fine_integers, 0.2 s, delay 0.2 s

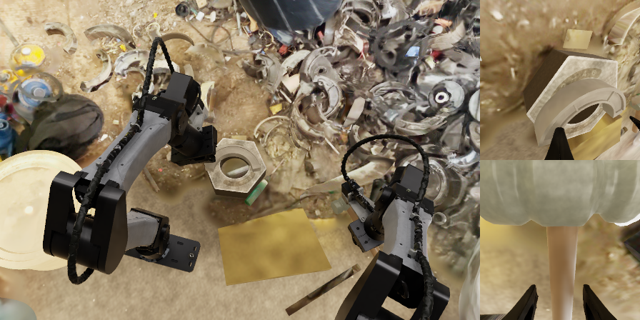R 321 -148 16, 0 0 -100, 91 -41 0, 47. L 224 223 83, 27 -32 -91, 61 -67 41, 0. Camera -5 -50 928, 29 24 -93, 64 -77 0
32118,-14839,1577,26328,17117,-59,4717,22422,22317,8277,25502,9795,1981,0

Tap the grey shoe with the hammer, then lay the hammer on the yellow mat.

32271,-14825,1636,26349,17050,-17,4169,22860,22241,7182,25519,9704,2006,0
